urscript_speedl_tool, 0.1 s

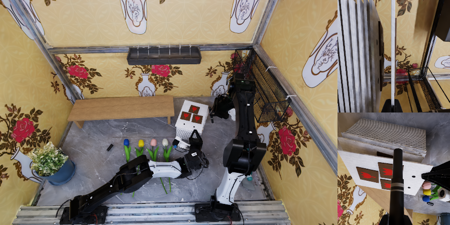R 201 619 515, -36 89 29, -28 19 -94, 15. L 127 742 487, 9 -6 99, -1 -100 -6, 2. Camera 878, -1 76 64, 100 2 0

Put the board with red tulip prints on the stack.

speedl(in_tool([0.000, 0.000, 0.000, 0.00, 0.00, 0.00]), a=5) # right
rq_move(255) # right
speedl(in_tool([0.013, 0.044, 0.006, 0.00, 0.00, 0.00]), a=5) # left
rq_move(255) # left
